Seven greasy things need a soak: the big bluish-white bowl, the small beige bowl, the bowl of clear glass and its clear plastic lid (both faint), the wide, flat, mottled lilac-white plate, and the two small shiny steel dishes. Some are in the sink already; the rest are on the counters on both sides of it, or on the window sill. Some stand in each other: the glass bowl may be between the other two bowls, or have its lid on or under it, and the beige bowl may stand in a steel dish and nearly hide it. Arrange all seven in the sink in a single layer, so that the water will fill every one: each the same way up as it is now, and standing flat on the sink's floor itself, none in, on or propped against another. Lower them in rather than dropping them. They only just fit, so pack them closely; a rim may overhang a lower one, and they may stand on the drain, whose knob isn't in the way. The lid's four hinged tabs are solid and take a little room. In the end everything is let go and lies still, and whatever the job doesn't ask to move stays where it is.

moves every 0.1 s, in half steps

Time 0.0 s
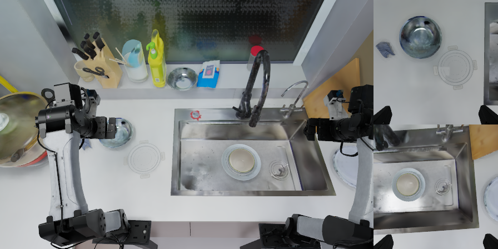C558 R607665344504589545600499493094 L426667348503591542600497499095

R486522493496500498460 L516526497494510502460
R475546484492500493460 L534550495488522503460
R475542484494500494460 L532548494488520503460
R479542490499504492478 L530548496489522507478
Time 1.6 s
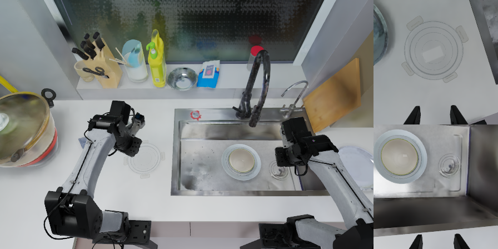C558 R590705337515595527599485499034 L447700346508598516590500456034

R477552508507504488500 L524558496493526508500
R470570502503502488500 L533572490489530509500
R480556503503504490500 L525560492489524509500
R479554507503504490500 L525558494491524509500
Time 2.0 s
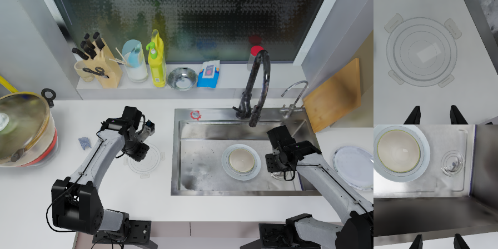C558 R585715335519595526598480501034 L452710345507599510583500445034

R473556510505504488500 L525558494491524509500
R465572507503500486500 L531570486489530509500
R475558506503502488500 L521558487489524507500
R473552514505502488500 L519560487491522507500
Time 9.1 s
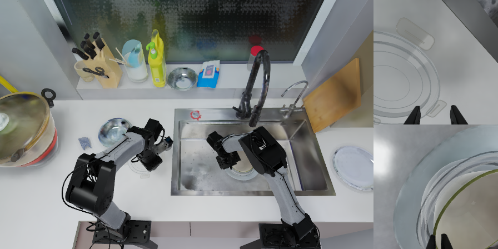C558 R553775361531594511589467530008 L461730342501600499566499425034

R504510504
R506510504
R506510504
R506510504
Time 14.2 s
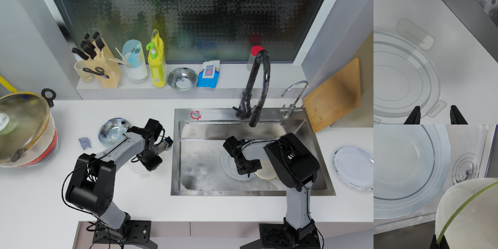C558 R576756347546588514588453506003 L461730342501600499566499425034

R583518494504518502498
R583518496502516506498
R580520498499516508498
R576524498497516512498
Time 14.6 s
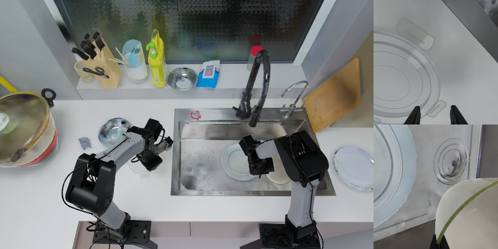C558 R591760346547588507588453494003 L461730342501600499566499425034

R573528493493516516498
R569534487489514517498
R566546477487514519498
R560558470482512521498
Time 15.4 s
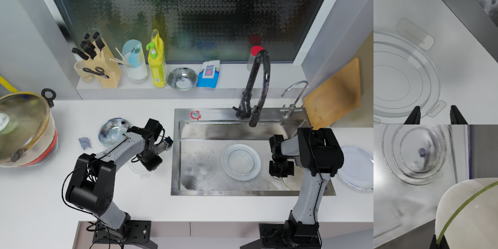C558 R611769342537592491590462479003 L461730342501600499566499425034

R493548489499494510498
R495546484497494508498
R495536482499496508498
R495532484499496508498
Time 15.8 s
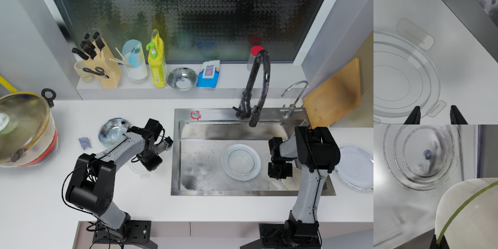C558 R612774342537593492591463480003 L461730342501600499566499425034

R493532483497496508498
R493534483498496506498
R491534483496496506498
R493532483496496506498
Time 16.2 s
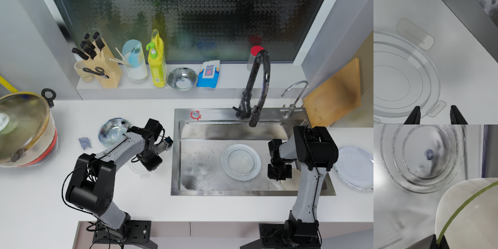C558 R612777342536593492591463480003 L461730342501600499566499425034

R493526483498496506498
R493518487498496506498
R493514489498496506498
R493514485496496506498
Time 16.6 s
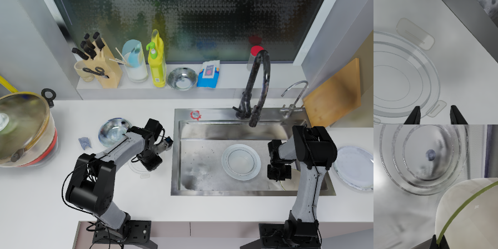C558 R612778342536593493591463480003 L461730342501600499566499425034

R493514485496496506498
R493514485496496506498
R493512485496498506498
R495508488498498506498
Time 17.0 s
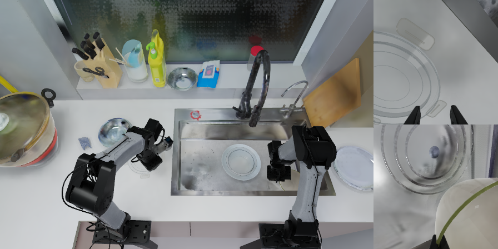C558 R611779341535593492591464482003 L461730342501600499566499425034

R497504492
R496502494
R496502494
R496502496
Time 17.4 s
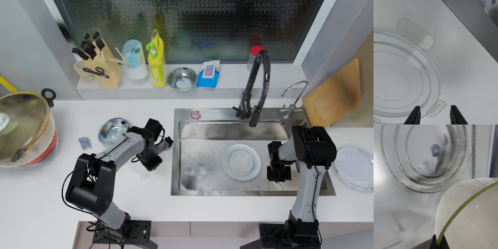C558 R611779340535593492592464483003 L461730342501600499566499425034

R496502496
R496502496
R496502496
R496502496
R496502496
R496502496
R496502496
R496502496500502502530
R496502496500502502530
R496500498500502502521
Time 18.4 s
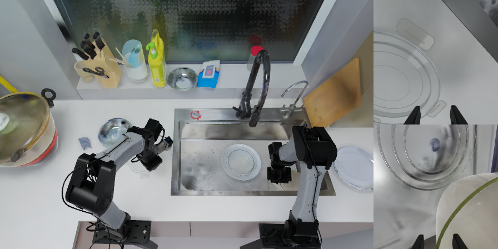C558 R611780339534593491592465483031 L461730342501600499566499425034

R498498506
R497498508
R499498508
R497484514
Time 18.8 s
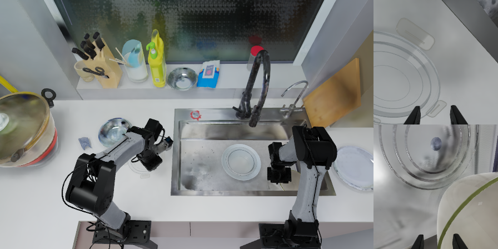C558 R611780339534594491592465483031 L461730342501600499566499425034

R496470522
R494456522
R491442519
R480436521508502505500
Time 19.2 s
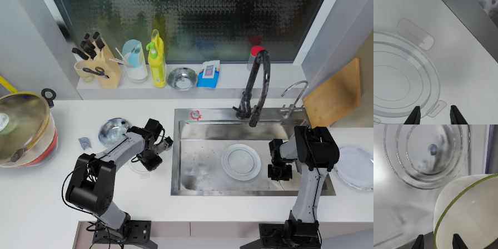C558 R611775341534594491592465482031 L461730342501600499566499425034

R468436520511504509500
R454452525519506517500
R444468524526508526500
R434482523530510530500
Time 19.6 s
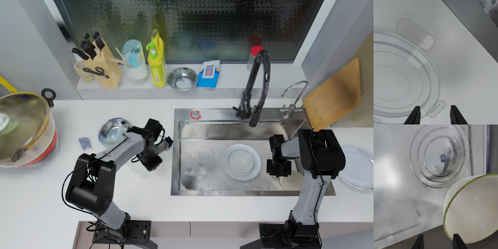C558 R606769345528596498594473478031 L461730342501600499566499425034

R429488533534510535500
R426490547539510537500
R426490557543512537500
R428492559543512537500
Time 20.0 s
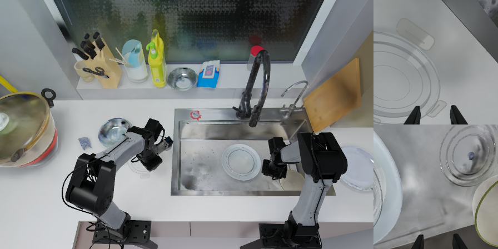C558 R596769346510599510595493470031 L461730342501600499566499425034

R433492561540512535500
R443488560536510531500
R454492555530508524500
R461496545525506520500
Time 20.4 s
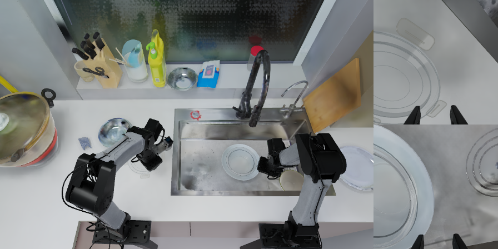C558 R589769352498597523593510465031 L461730342501600499566499425034

R465502538519504517500
R470506528515504515500
R472510522513502513500
R474508522511502513500
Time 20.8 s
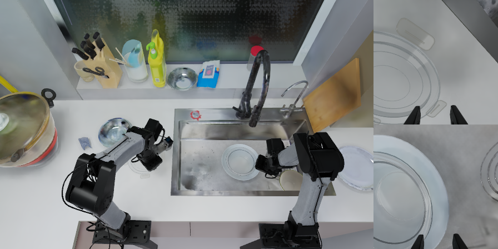C558 R586770355493596528591517463031 L461730342501600499566499425034

R474508522511502513500
R476506520511502511500
R481502519510500507500
R485498515510500505500
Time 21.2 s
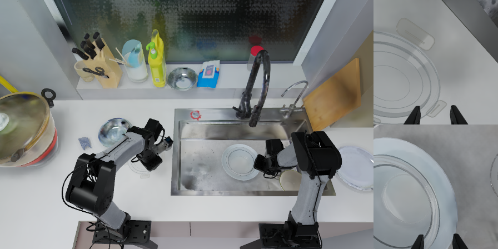C558 R584771356489595531590522463031 L461730342501600499566499425034

R487498511508498505500
R489500509506498502500
R489500507
R492500503
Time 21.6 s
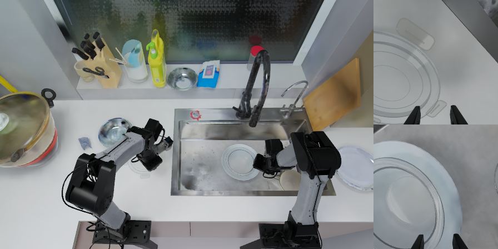C558 R583771357488594533590524464031 L461730342501600499566499425034

R494500502
hold
hold
hold
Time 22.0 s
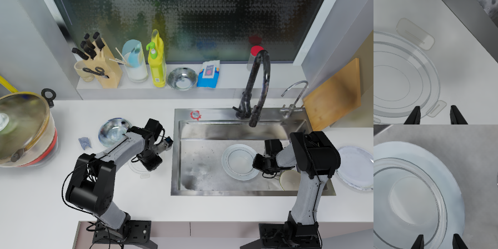C558 R583771358488593533590525464031 L461730342501600499566499425034

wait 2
R495520508
R491540515
R495546518
R500534526
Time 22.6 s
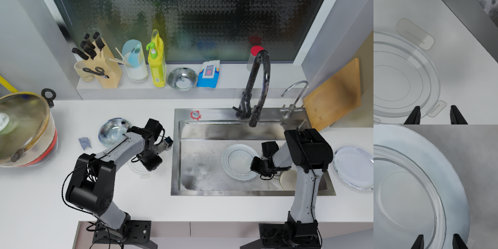C558 R581778356487595530590523464031 L461730342501600499566499425034

R508514531508502501491
R510506527508502499491
R510502523508502499495
R509500521506502498500
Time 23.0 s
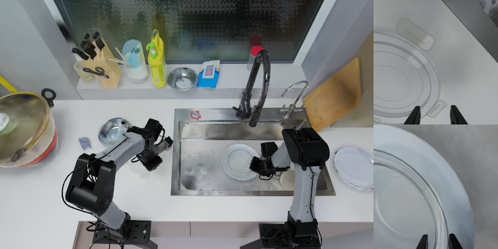C558 R581780358487594531590524464023 L461730342501600499566499425034

R509498519
R509496517
R509496517
R509496517
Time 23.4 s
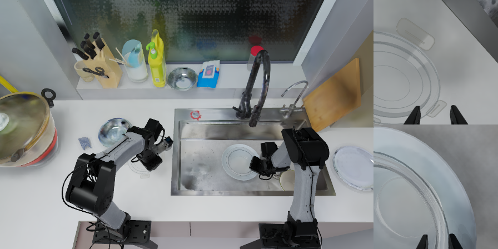C558 R581780359487594532590525464023 L461730342501600499566499425034

R507496515504500498477
R508498507502500498477
R504500502500500500492
R500500498500500500495
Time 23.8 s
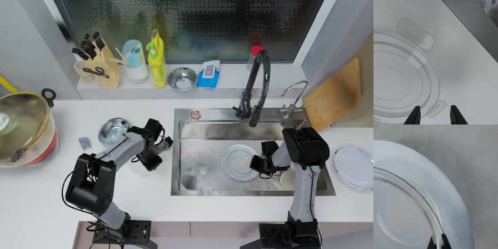C558 R582780360488593534590525464006 L461730342501600499566499425034

R500500498500498500495
R500500498500500500495
R500484504
R499468508
R500452506
R500438506
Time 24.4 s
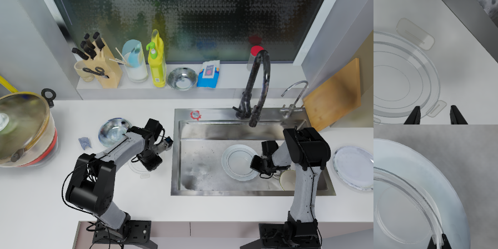C558 R583779359489595530590522463006 L461730342501600499566499425034

R497424508
R495416512508498503495
R493432516510498505495
R493452518510498505495
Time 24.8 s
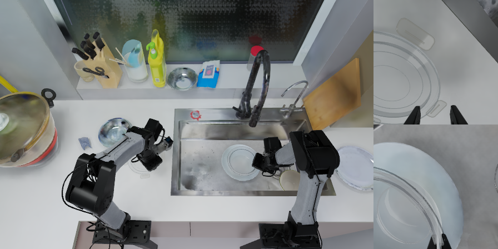C558 R583771358490595530590521463006 L461730342501600499566499425034

R493470516508498505495
R493474516508498505495
R491472519510500505495
R490470523512500505495
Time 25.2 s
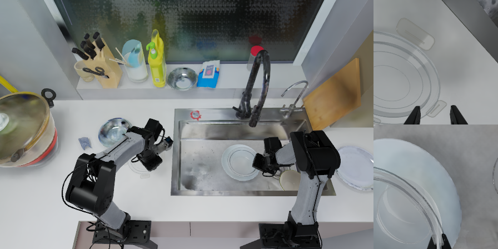C558 R583771357490595528590521463006 L461730342501600499566499425034

R492472523512500505495
R492478522510500505495
R493488514508500505495
R493496508
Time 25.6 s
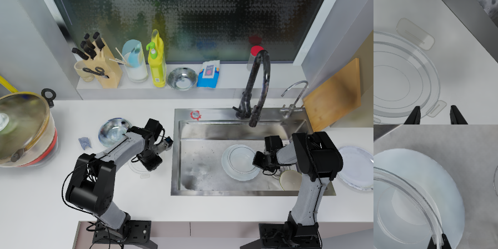C558 R583768359489594532590523464006 L461730342501600499566499425034

R494496506
R495496508
R497496508
R500498506
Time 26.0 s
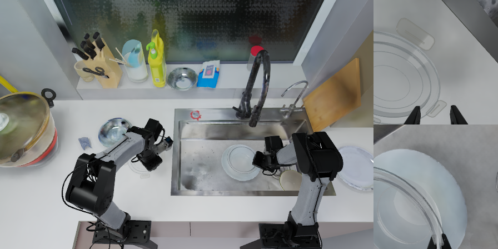C558 R583768359488594533590524464006 L461730342501600499566499425034

R500498504
hold
hold
hold
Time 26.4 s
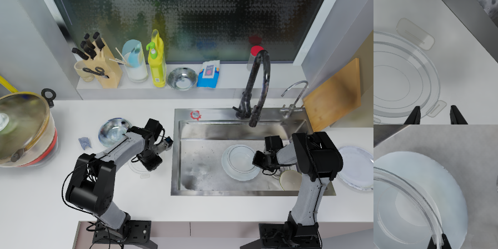C558 R582768360488593533590524464006 L461730342501600499566499425034

hold
R477468506502502504495
R455438513505504508495
R429440509507504511495
R410460499507502513495
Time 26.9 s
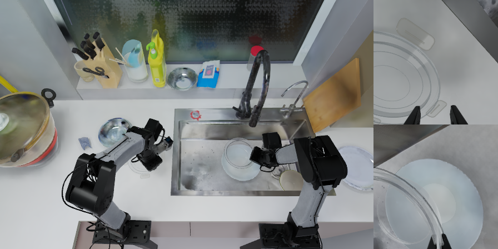C558 R578760363486591539589529464006 L461730342501600499566499425034

R415492484501504510495
R419510482498506506495
R422508496500508504495
R421502516504508500495
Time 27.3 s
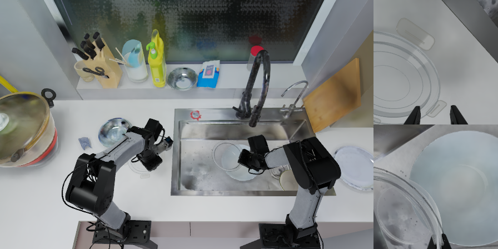C558 R560758359479590537588534466006 L461730342501600499566499425034

R444502526506508498495
R443506538504510496495
R443512538502510494495
R429518539501510492495
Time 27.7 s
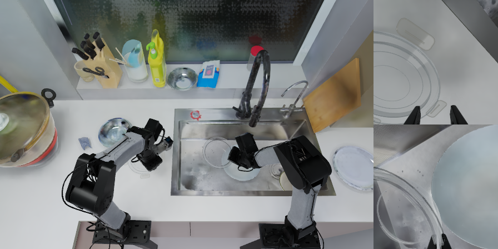C558 R549757363478589540587537466006 L461730342501600499566499425034

R446518526499508492495
R452530529495508490495
R457542535493510485495
R451552545491510481495
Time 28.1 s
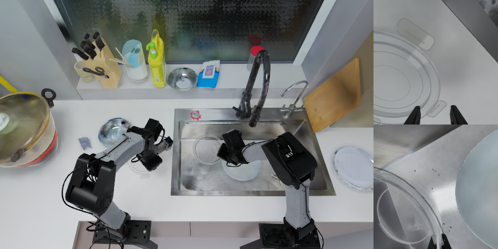C558 R540758367478590538586537465006 L461730342501600499566499425034

R464544531493508483495
R468548530493508483495
R474558532491508483495
R471570540489508481495
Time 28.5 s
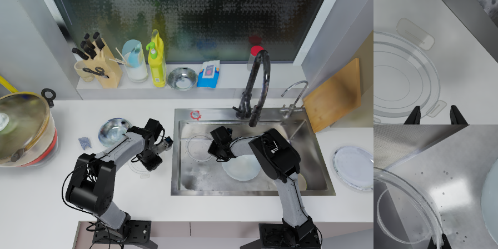C558 R531763372480591535587533462006 L461730342501600499566499425034

R484558527491506483495
R495554516493504483495
R503552512495504484495
R503556516497504484495
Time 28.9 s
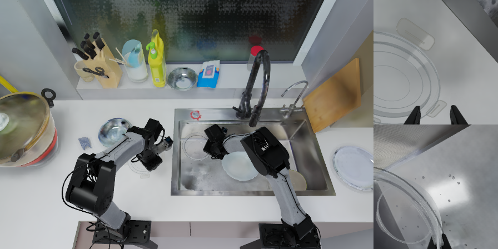C558 R526771377483593532587529460006 L461730342501600499566499425034

R503554516499504486495
R505544510499502486495
R507538509499502488495
R507536509501502488495
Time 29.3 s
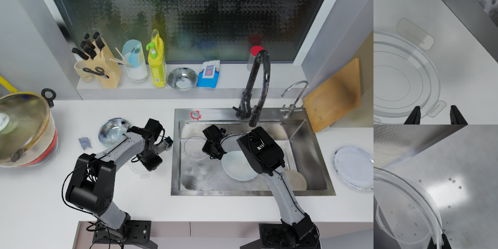C558 R526775378484594530587528459006 L461730342501600499566499425034

R507536509503502488495
R510540507501502488495
R509540509503502488495
R507536511503502490495
